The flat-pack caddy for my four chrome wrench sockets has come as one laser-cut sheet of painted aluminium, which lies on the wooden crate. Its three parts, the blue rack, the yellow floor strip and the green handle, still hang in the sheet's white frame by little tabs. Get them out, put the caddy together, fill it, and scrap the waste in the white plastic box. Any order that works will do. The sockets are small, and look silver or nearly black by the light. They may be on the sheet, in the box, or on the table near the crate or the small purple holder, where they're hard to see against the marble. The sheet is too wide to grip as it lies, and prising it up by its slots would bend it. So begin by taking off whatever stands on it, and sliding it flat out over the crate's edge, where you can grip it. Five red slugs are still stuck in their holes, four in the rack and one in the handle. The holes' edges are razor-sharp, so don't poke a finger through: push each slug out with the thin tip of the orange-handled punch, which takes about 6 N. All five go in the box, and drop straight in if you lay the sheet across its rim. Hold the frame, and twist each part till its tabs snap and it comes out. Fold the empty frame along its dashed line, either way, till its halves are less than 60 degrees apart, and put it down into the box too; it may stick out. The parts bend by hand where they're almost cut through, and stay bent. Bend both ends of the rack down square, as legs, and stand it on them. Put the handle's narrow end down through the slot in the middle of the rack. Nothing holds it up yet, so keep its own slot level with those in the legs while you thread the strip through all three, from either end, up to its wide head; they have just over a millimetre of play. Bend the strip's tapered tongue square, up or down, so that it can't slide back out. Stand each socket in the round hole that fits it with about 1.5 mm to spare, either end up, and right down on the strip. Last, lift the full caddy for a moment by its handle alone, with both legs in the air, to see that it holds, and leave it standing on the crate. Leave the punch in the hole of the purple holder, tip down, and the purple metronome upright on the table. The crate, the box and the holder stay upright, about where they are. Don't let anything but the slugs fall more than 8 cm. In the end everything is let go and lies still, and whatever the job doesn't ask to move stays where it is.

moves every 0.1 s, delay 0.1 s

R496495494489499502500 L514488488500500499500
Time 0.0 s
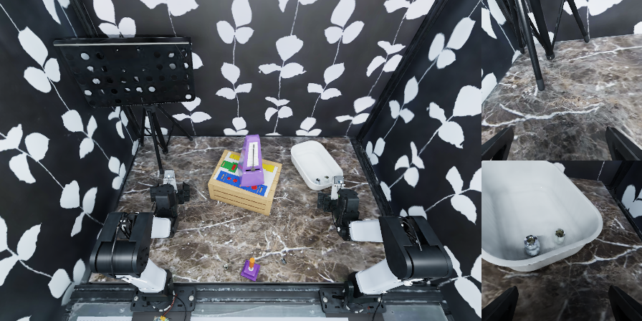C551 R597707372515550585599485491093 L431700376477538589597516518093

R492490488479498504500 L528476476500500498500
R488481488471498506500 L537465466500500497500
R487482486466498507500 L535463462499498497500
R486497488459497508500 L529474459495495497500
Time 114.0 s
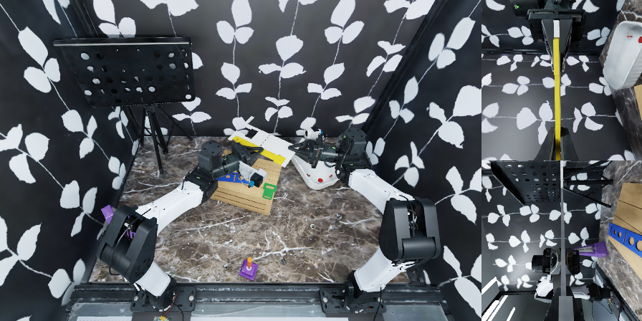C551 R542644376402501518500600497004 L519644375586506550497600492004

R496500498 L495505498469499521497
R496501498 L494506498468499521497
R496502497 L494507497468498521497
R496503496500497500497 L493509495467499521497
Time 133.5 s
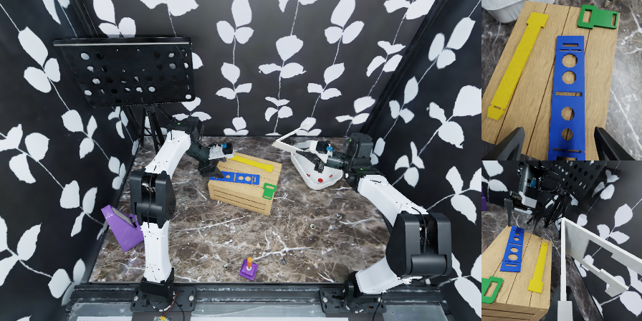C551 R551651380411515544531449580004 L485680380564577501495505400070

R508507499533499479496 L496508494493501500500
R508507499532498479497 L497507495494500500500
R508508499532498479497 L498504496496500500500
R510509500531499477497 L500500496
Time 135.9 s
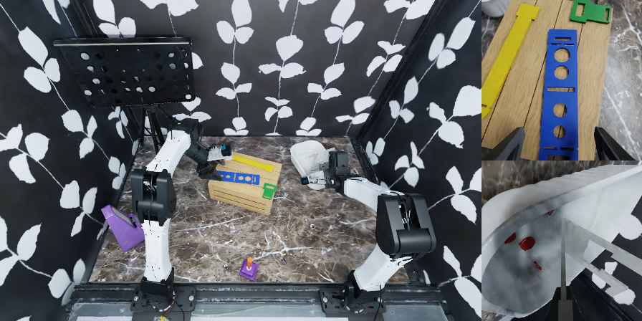C551 R594699393516569570473435571004 L484682378564577496493500400070

R501511502
R501507502
R500508502
R500508501
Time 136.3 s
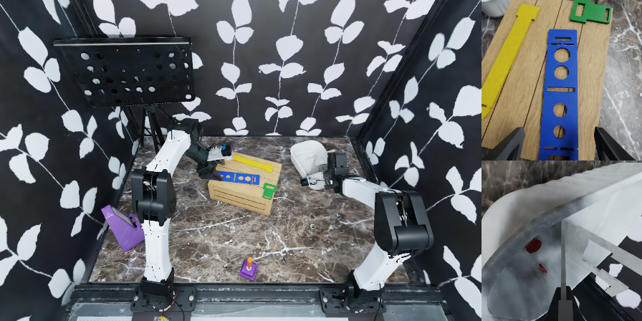C551 R594701393518570569473436572004 L484682378564577496493500400070

R500508501
R500508501
R500506500
R500505499
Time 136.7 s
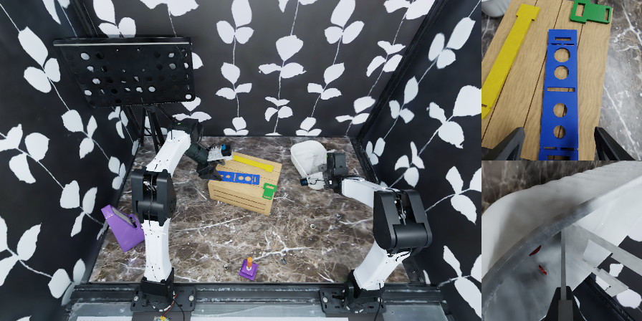C551 R594701394518570569473436572004 L484682378564577496493500400070

R500505498
R499505497
R499505497
R500504497
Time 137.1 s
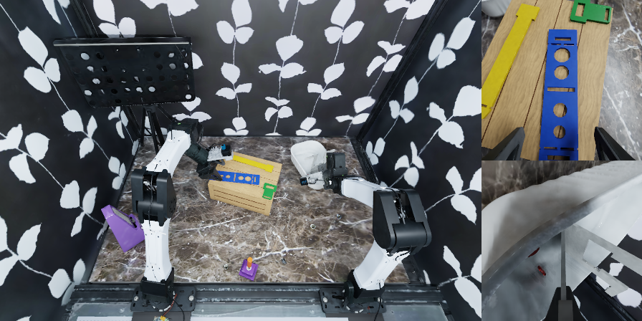C551 R594702395519569570474435571004 L484682378564577496494500400070

R500504497
R500504497
R500504497
R500504497
R500504497
R500504497
R500504497
R500504497
R500503497
R500503497
R500503497
R500503497
R500503497499500500514 L504508498499502500500
R500503497499500500513 L508516497500505500500
R500502498499500500510 L505520498500505500500
R500494505 L503523499499504500500
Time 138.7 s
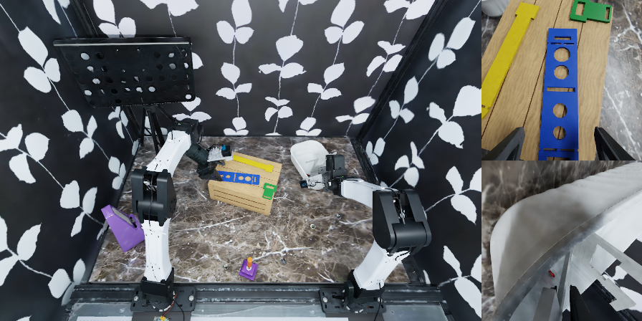C551 R594704392519572567474438574016 L484682378564577496493500400070

R497482500507500500500 L500522501
R495473492509500500500 L499524501
R493462484519500500508 L499520501
R493452480528500501508 L500516501
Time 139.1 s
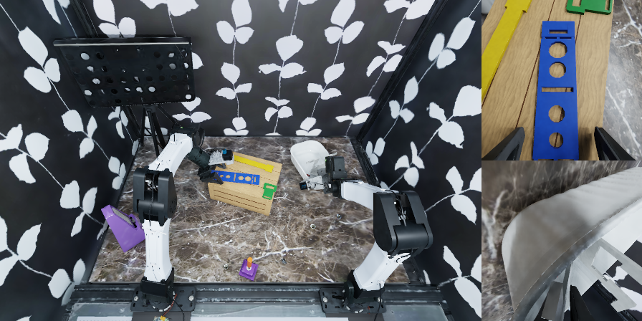C551 R593704389518571568473437573018 L484687377564577494491499400070

R488447484528504510500 L500511502
R484444491524506518500 L500510500
R478445499514508527500 L500511500499501500480
R476453498505509533500 L500511499499501500480
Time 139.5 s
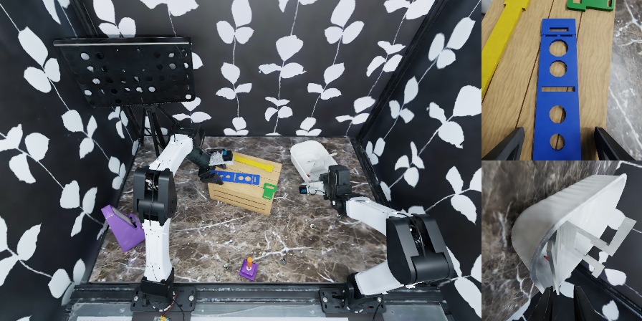C551 R590695382515560579478425562023 L485688378564577494491500400070

R474463496497508536500 L500510499498501500473
R472468493493508538500 L498510497497501501483
R470471489491507538500 L498509496497500502489
R469471488490506539500 L498509496497500502490
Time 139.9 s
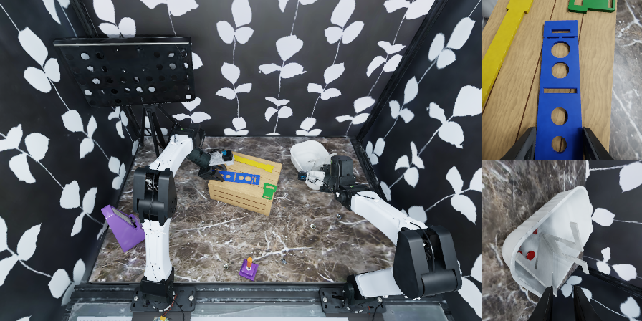C551 R583684382503563578512423562023 L485688379565576495490503401045

R468470487490506540500 L499505496497500502490
R468468487490506540500 L500501496497500502490
R468468487490506540500 L500496496497500502490
R468467488491506540500 L500490497497500502490
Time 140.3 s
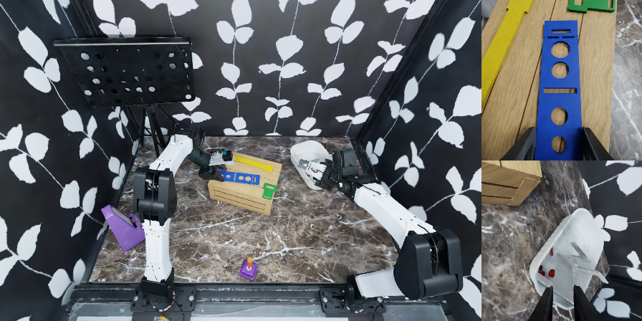C551 R574679379485570570541440569023 L485688379565576495490503401045

R468468488491506540500 L500481497497500502490
R468468489491506540500 L499472497
R468467490492506541500 L510467495500488501490
R469466491493506541500 L520466493500477501490
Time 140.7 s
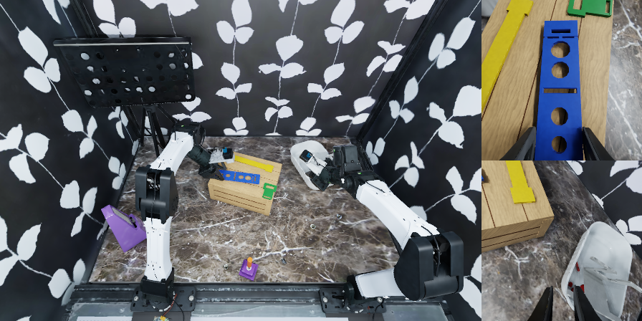C551 R565675375465570562563469571023 L485686378564576493490499400045

R469466492493506541500 L528465492501467501490
R469468493494506541500 L532454500506462500490
R469474493493506541500 L531450510510458499490
R469475493494506540500 L529452515510455498490
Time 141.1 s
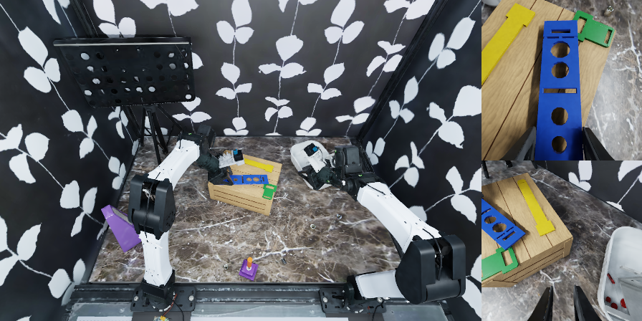C551 R558672373448562558574499567023 L493683371561579499510491401045

R469473494495506540500 L528455517509454498490
R468470495497506541500 L527455517509453497490
R468467496498506541506 L525453517509452497490
R470465497498506541506 L523450515510451496490
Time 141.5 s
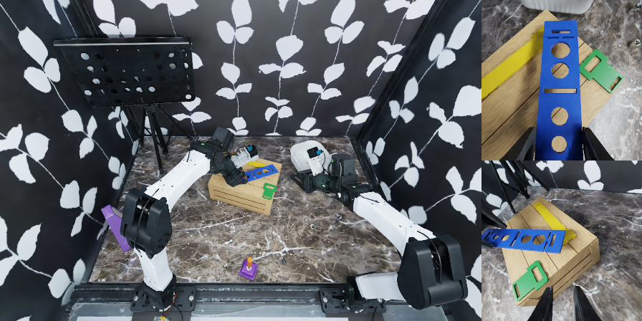C551 R549674369433548556574539555025 L506676368551583524549495413045

R470462498499506541506 L511454517511462495490
R472461498499507542500 L502455521512473494490
R471462499499507542500 L495457523513482493490
R472465501498508541500 L494459522513487493490
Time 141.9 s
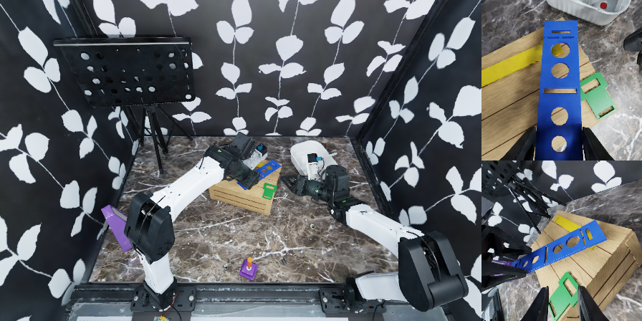C551 R539673366423528558558569543032 L512675367539585536571497429045

R467467516501507533500 L496460519513491493490
R462466529504507525500 L498460517513493493490
R475464528507506517500 L499462515512495493490
R489460520510506512500 L501470510509498495490
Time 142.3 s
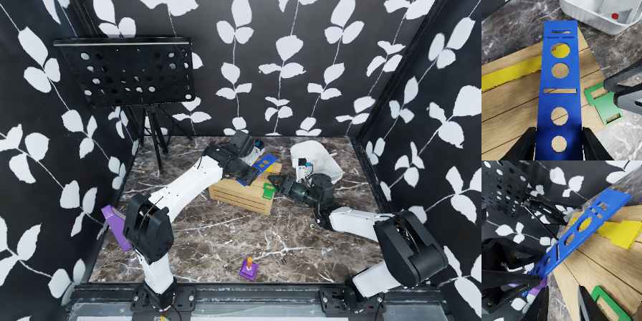C551 R526675368421515559540586532032 L511671370537582543576499435045

R501462511511505509500 L501484505505499497490
R503468508510504506500 L501499502
R503471506510503505500 L500507499
R502473505509502504500 L500508498
